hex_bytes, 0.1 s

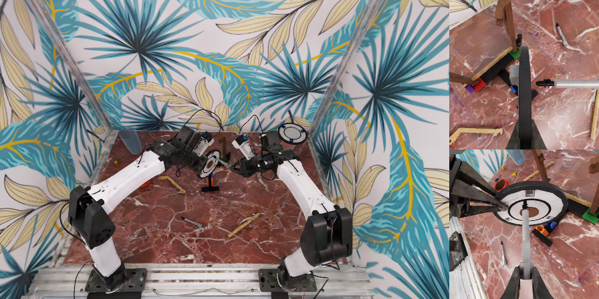R 49 681 456, -75 62 24, 58 43 70, 14. L -72 691 489, 39 81 43, 78 -4 -62, 9. Camera 911, 2 78 63, 100 -2 0

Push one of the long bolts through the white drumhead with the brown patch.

800800800800800800FFF800800800800800800FFF
